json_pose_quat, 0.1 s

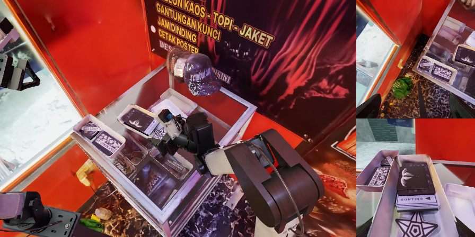R 326 31 304, 37 86 -35, 92 -39 0, 86. L 271 352 546, 48 -1 -88, -2 -100 1, 92. Camera -22 -103 928, 55 10 -83, 19 -98 0
{"right": {"position": [0.326, 0.031, 0.304], "rotation": [0.314, -0.685, -0.454, -0.476], "gripper": 0.086}, "left": {"position": [0.271, 0.352, 0.546], "rotation": [0.005, 0.968, -0.007, 0.249], "gripper": 0.092}}

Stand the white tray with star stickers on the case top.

{"right": {"position": [0.337, 0.036, 0.295], "rotation": [0.306, -0.698, -0.442, -0.473], "gripper": 0.070}, "left": {"rotation": [0.005, 0.969, -0.007, 0.248]}}
